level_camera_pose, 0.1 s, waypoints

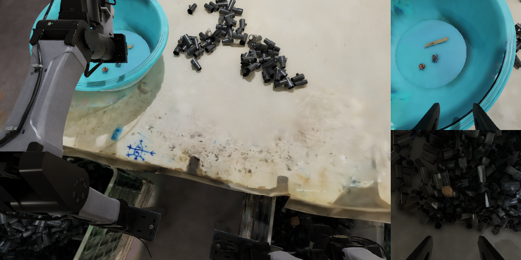R 421 825 -121, 20 98 5, -7 6 -100, 56. L -223 484 406, 0 82 58, 100 0 0, 42. Camera 700, 0 94 33, 100 0 0
R605706220520598505493506400056 L444621352500582558600500500042

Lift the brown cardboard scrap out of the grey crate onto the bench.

R607723223523597506502505400057
